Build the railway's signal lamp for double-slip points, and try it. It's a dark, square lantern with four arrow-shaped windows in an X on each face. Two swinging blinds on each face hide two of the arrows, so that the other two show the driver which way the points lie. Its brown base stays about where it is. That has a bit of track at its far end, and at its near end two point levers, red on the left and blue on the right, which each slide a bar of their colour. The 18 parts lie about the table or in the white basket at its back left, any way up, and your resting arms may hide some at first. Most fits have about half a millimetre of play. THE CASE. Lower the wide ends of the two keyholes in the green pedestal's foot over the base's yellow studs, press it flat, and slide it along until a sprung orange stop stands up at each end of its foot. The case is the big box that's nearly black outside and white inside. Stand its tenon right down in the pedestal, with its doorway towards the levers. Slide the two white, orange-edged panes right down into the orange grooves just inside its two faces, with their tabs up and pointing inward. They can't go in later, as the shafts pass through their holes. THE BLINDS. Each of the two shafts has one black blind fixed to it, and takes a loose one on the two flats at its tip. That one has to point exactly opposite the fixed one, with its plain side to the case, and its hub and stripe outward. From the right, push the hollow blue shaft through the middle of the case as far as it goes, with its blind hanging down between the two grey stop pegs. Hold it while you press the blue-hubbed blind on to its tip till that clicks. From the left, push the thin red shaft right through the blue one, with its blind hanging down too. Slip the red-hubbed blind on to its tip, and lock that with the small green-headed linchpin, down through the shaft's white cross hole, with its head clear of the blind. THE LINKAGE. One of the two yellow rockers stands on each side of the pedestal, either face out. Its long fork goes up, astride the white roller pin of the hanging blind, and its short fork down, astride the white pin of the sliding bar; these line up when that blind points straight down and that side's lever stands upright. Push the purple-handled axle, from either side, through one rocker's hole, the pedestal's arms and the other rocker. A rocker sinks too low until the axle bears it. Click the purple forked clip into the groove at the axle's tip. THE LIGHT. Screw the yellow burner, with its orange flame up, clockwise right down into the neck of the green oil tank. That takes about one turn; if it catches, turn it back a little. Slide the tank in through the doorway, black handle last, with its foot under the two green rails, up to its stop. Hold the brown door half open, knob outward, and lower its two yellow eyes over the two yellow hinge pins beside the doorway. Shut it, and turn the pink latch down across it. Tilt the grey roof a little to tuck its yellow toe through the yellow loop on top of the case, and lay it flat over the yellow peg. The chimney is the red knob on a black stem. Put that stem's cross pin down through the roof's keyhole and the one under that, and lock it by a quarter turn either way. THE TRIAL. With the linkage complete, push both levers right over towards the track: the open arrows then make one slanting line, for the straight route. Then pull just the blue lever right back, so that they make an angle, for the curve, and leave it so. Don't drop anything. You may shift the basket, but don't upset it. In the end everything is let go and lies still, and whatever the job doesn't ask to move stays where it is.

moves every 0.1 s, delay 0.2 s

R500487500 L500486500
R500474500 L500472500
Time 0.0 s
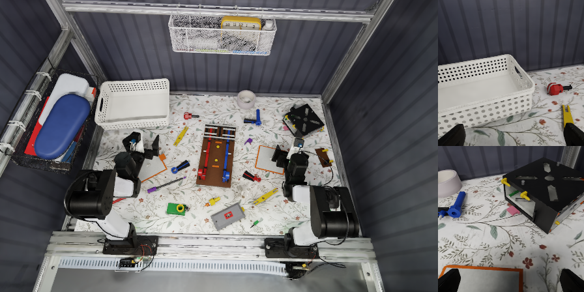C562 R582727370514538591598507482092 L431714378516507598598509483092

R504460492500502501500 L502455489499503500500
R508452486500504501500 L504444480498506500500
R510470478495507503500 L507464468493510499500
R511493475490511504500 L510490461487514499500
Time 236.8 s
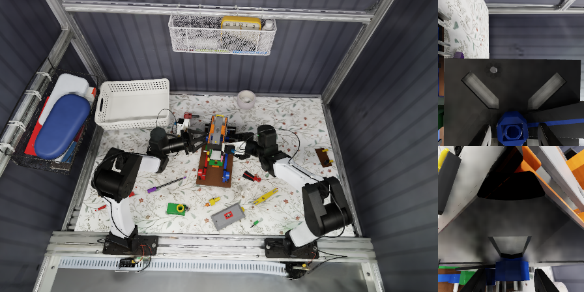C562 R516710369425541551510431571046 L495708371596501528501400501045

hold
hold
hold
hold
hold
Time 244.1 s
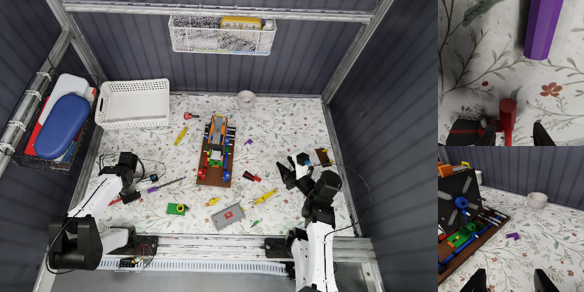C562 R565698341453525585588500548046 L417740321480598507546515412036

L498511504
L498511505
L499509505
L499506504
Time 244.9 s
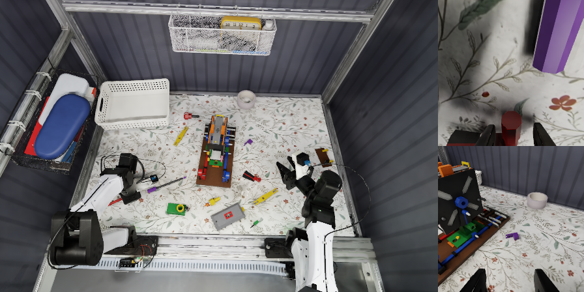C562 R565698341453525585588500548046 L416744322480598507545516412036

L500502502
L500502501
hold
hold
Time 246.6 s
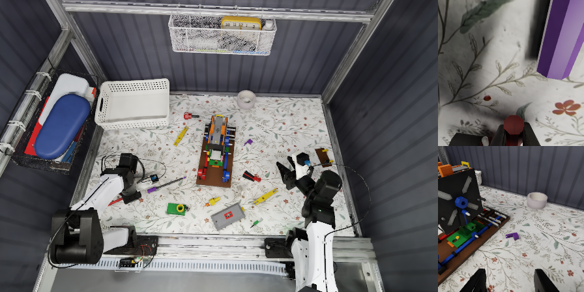C562 R565698341454525585588500548046 L416744322480598508545516412016

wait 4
L503486502
L506472504
L511466507503495494490
L515468509504489487490
L518475505503485482490
L521480503502483478490
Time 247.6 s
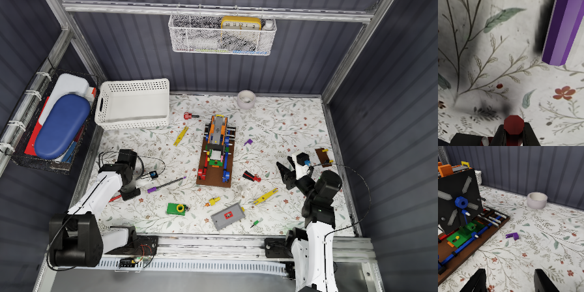C562 R565698341454525585588500548046 L418735325484598510550517415016

L523481504503482476490
L524480507504482475490
L526478509505482475490
L526477511506482475490
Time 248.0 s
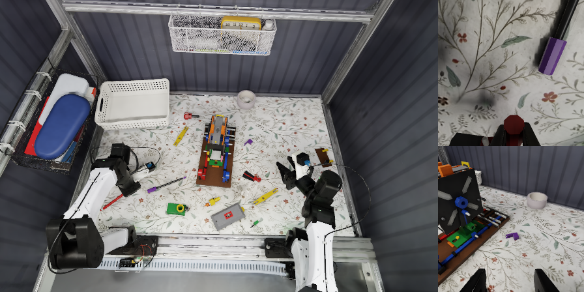C562 R565698341454525585588500548046 L422731326502599510566506425016

L527476511506482475490
L527476512506482474490
L527475513506481474490
L526474514506481474490
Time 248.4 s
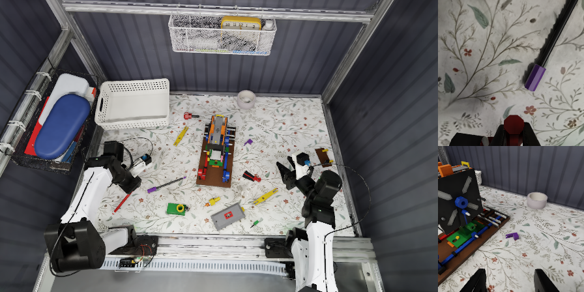C562 R565698341454525585588500548046 L428726328521597515578493438016

L526473515507481474490
L526472517507482474490
L525472519508482474490
L525472521508482474490
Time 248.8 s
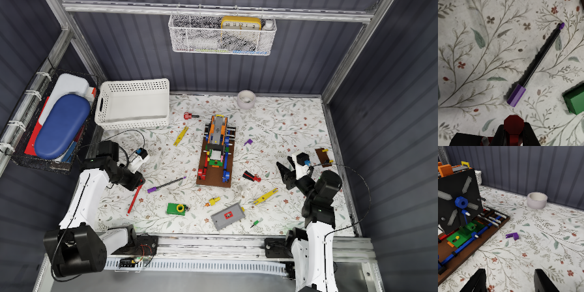C562 R565698341454525585588500548046 L433721330535591522585479451016

L524473522509482473490
L524475521508482473490
L523477521507482473490
L522476524507482473490
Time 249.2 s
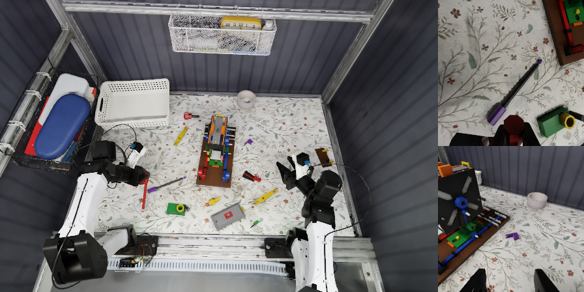C562 R565698341454525585588500548046 L440715334549579535586461467016

L521476527508483473490
L520476528509483473490
L518476530510484473490
L517475532511484474490
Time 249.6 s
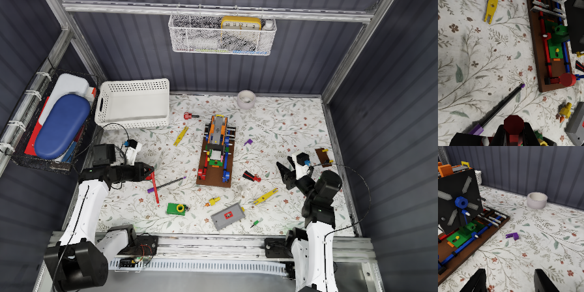C562 R565697341454525585588500548046 L444713340557567548581443484016

L514474535511484474490
L512474536512484474490
L509474536513484474490
L507474536513484475490
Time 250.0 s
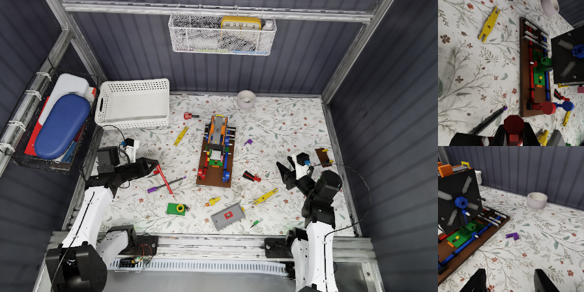C562 R565697341454525585588500548046 L446712346559555559571429495016

L504475537514484475490
L501476538514483476490
L498477538514482477490
L497474537515481477490
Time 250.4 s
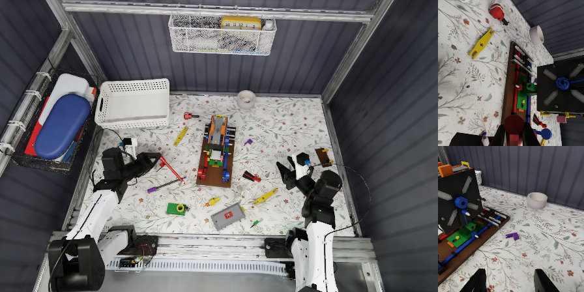C562 R565697341454525585588500548046 L448713354558540570553415505016

L496471537517481477490
L495471535517480477490
L495469534518480477490
L495467533519480476490
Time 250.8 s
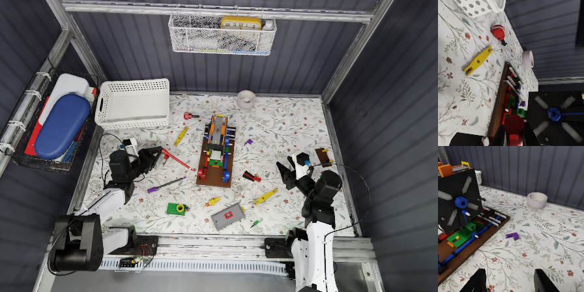C562 R565697341454525585588500548046 L448715363551529581534407512016

L496466532519480476490
L496466529518481478490
L496465522518484481490
L500462517517488487490
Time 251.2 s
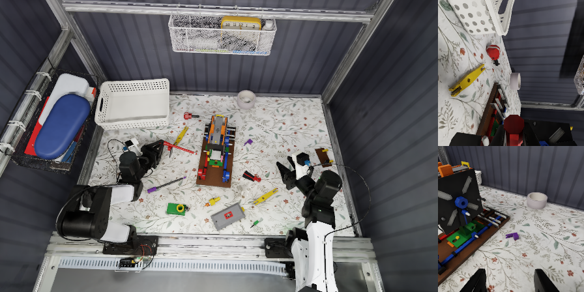C562 R565697341454525585588500548046 L449717371539518590514402514016

L503462513516492491490
L507464510514496494490
L508471508512497495490
L509477506510498496490
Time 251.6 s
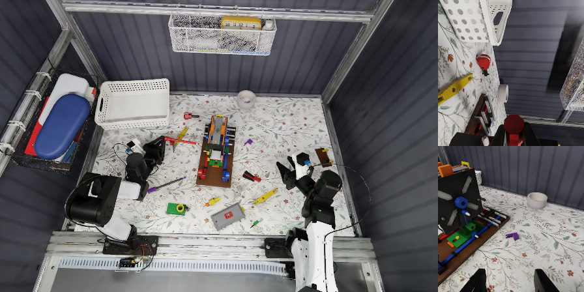C562 R565697341454525585588500548046 L450714374532510594505401509016

L510479506509499497490
L510478505509499497490
L507477505510499497490
L504479504509499497490
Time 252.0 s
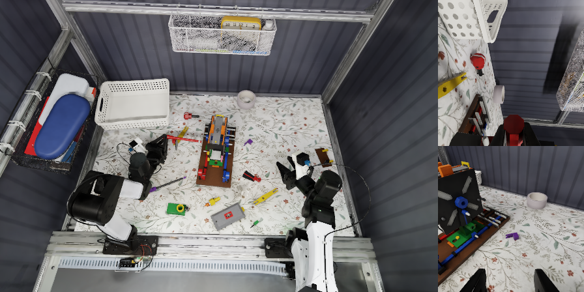C562 R565697341454525585588500548046 L452713375531509595504400508016

L502480504509499497490
L502479504509500497490
L503479504509500497490
L503479503509500497490
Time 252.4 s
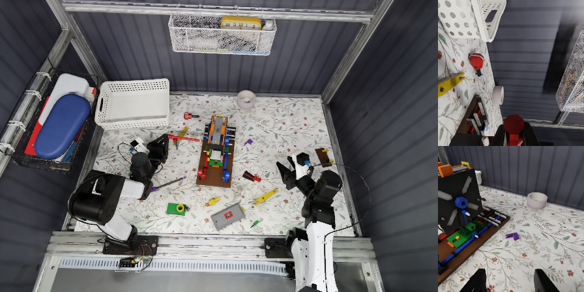C562 R565697341454525585588500548046 L452713375530509595504400508016

L503480503508500497490
L503484501507500498490
L501489501504500499490
L500495500
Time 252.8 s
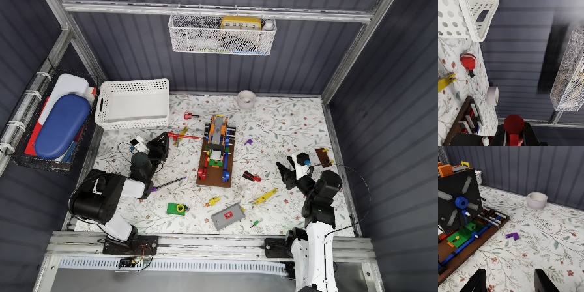C562 R565697341454525585588500548046 L453709376530502595502400501016

hold
hold
hold
hold
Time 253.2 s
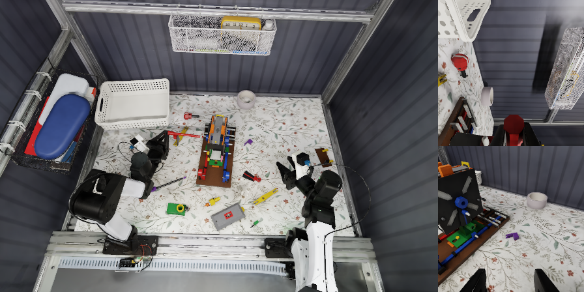C562 R565697341454525585588500548046 L453708376530500595501400500016

L502501500500501499490
L504502501
L505502501
L506502501
L505501500
L505501500
L504501500
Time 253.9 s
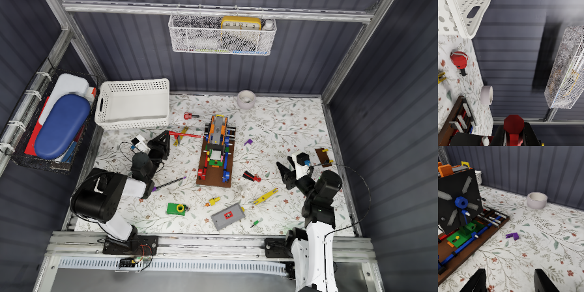C562 R565697341454525585588500548046 L455708376531500595500400500016

L505501500
L503502500
L502502501
L501502501
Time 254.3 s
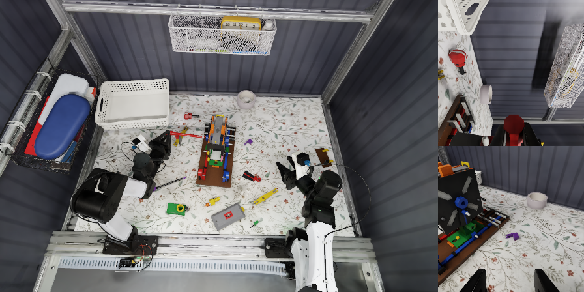C562 R565697341454525585588500548046 L456708376531500595500400500016

L501502501
L501502500
L501503500
L501503500
L501502500
hold
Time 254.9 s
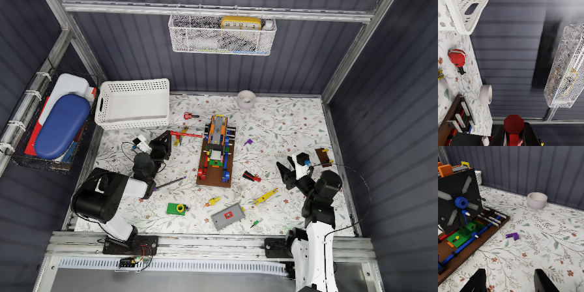C562 R565697341454525585588500548046 L456708376531500595500400500016

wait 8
L501499500
L503499500
L504500500
L504500500
L504500500
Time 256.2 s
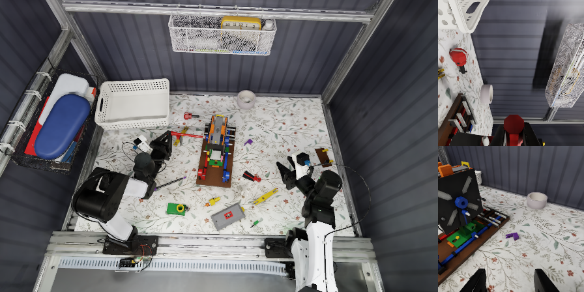C562 R565697341454525585588500548046 L457708376531500595500400500016

L505500500
L506501500
L507501500
L504501500
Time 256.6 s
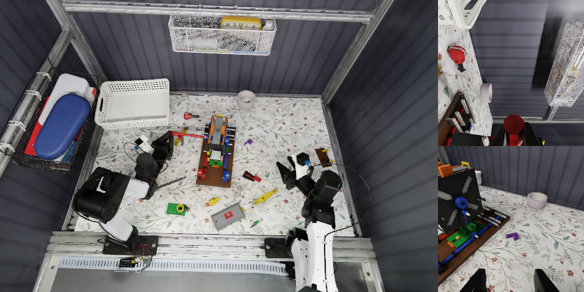C562 R565697341454525585588500548046 L458708376531500595500400500016

L502501501
hold
hold
L508501500
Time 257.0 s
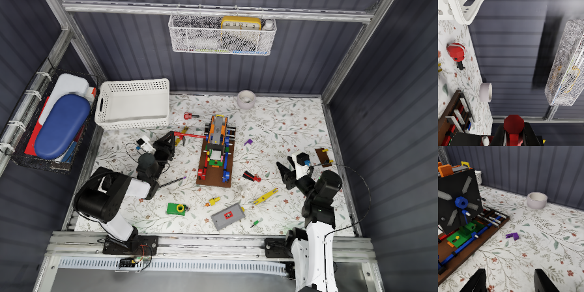C562 R565697341454525585588500548046 L460708376531500595500400500016

L515501499
L520501499
L519501499500499499490
L518501499
L518500499
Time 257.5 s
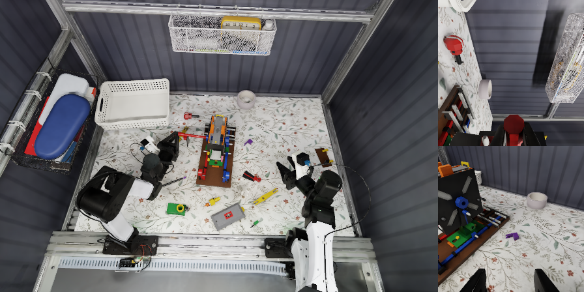C562 R565697341454525585588500548046 L466708375532500595500400500016

L518500499
L518500499
L519500499
L519500499
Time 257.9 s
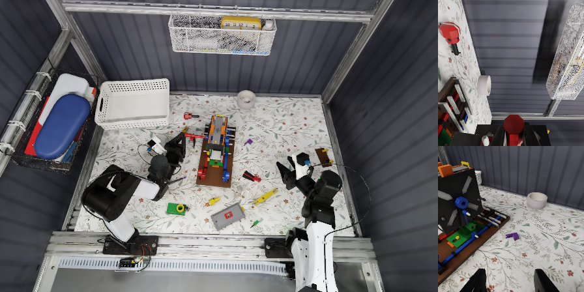C562 R565697341454525585588500548046 L472708374531500595500400500016

L519500499
L519500499
L518500499
L516500499
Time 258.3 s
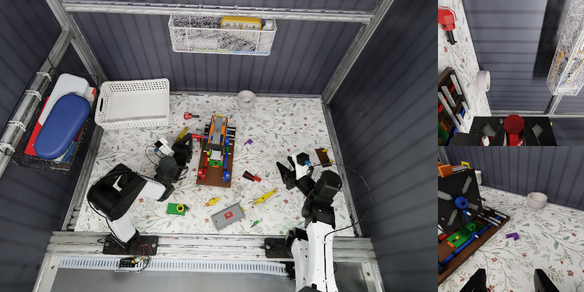C562 R565697341454525585588500548046 L480708373531499595500400499016

L512500500
L510500500
L509500500
L510500500
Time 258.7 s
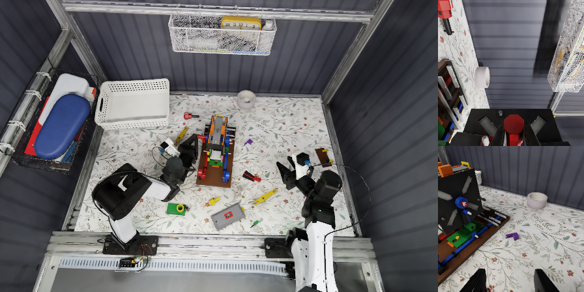C562 R565697341454525585588500548046 L484708372530499595500400499016

L507500500
L506500500499501500490
L505500500499502500490
L506500499500503500490
